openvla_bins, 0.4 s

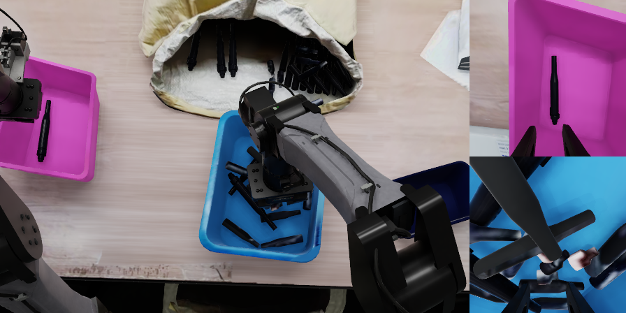R 78 80 805, 3 52 85, 99 -14 5, 38. L -378 -82 785, -14 14 98, 99 3 14, 29. Camera 812, 0 -37 -93

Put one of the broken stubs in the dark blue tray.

128 131 136 128 128 128 103 128 128 128 128 128 128 82
